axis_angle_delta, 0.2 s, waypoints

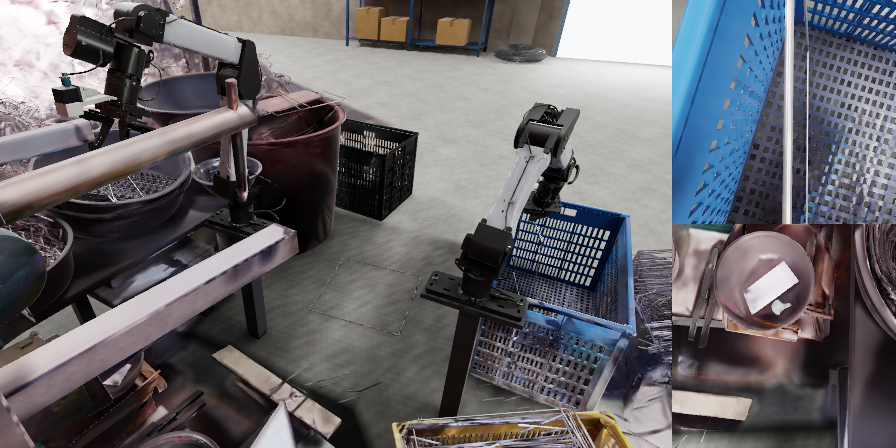R 278 -359 716, 48 -1 -88, -2 -100 0, 95. L -528 381 351, -43 -14 -89, -27 96 -2, 4. Camera 744 374 1013, -75 -40 -52, -47 88 0

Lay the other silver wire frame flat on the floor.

right position: 0.0 0.0 0.0
left position: 1.4 0.8 6.2; rotation: 0.14 0.97 0.21 2.5; gripper: 0.0
